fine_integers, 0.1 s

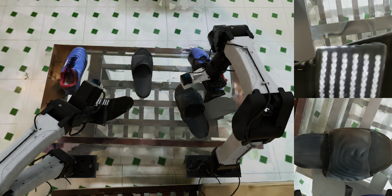R 268 -220 140, -29 21 -94, 93 30 -22, 94. L 192 157 90, 26 -16 -95, -17 -98 12, 52. Camera -7 -10 850, 32 -1 -95, 0 -100 1
26762,-21972,14003,-16663,-22252,105,9390,19217,15688,9022,29587,-2307,4172,5228

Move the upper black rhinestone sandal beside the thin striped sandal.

26760,-21964,14012,-16655,-22242,79,9460,17887,8531,10672,29009,-4358,3477,1263
